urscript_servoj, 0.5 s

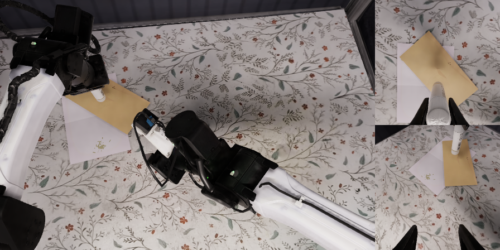R joints 46 98 70 -16 -7 -3, 317 52 158, 41 60 -69, 79 -61 -6, 53. L joints -15 127 122 -65 -8 -25, 499 198 141, 36 6 -93, 20 -98 2, 25. Camera 143 6 765, 34 -4 -94, -10 -100 1
servoj([0.7995, 1.7042, 1.2227, -0.2754, -0.1212, -0.0478]) # right
rq_move(111) # right
servoj([-0.2636, 2.2156, 2.1234, -1.1327, -0.1326, -0.4400]) # left
rq_move(188) # left

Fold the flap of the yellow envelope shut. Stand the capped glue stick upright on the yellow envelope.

servoj([0.7965, 1.6875, 1.2178, -0.2374, -0.1162, -0.0456]) # right
rq_move(108) # right
servoj([-0.2803, 2.2937, 2.1870, -1.0898, -0.1675, -0.4565]) # left
rq_move(223) # left
